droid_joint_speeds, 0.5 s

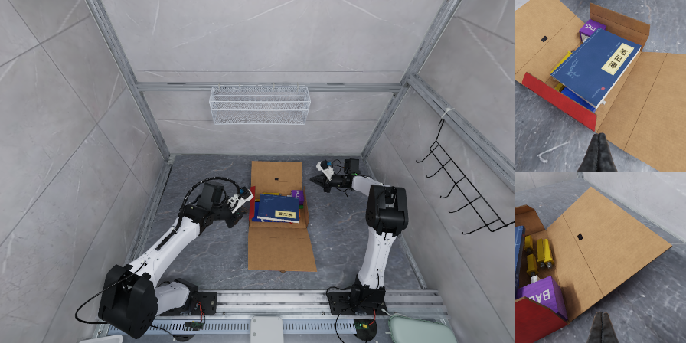R joints -6 126 86 -15 -61 -48, 506 -213 81, 38 83 -40, 90 -44 -6, 0. L joints -23 71 51 -27 30 28, 281 104 172, 37 -68 -64, -88 -48 1, 0. Camera -114 64 889, 64 -1 -77, 0 -100 1

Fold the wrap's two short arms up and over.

[0.02, -0.50, -0.52, -0.09, 0.21, -0.05, 1.00, 0.14, 0.41, 0.22, -0.04, 0.18, 0.34, 1.00]
